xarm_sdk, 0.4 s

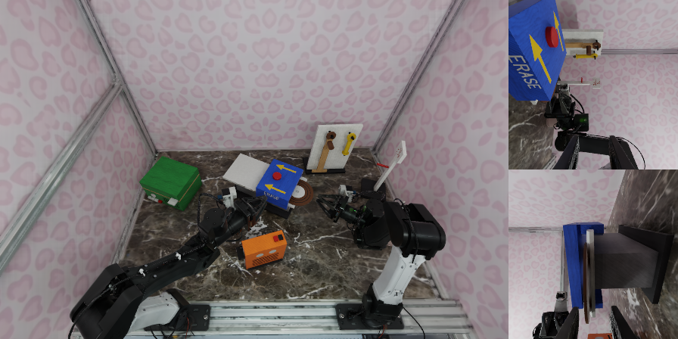R 369 -194 122, 56 83 -2, -2 -1 -100, 30. L 284 32 247, 64 -77 0, 1 0 100, 29. Camera -111 64 887, 64 -1 -77, -1 -100 0
right.set_servo_cartesian([369.1, -193.9, 122.3, -91.3, 0.8, -34.1])
right.set_gripper_position(275)
left.set_servo_cartesian([283.8, 32.0, 246.5, 90.0, 0.4, 40.0])
left.set_gripper_position(265)

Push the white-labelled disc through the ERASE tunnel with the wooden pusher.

right.set_servo_cartesian([369.2, -209.0, 145.7, -90.0, -20.8, -35.8])
right.set_gripper_position(353)
left.set_servo_cartesian([283.9, 32.0, 246.8, 89.9, 0.4, 39.9])
left.set_gripper_position(277)
